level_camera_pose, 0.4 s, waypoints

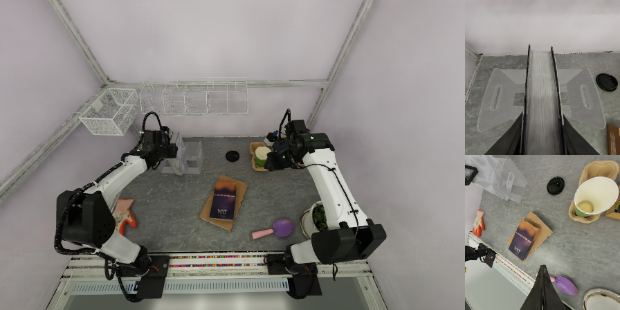R 137 527 366, -46 85 27, 87 35 35, 0. L -315 602 529, 4 65 76, 100 -1 -4, 40. Camera 793, 0 78 63, 100 1 0
R534632342454585527587535535000 L421650382504565576600499496040

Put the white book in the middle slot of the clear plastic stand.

R526643330454580538588537529000 L422651381505566575600498495057
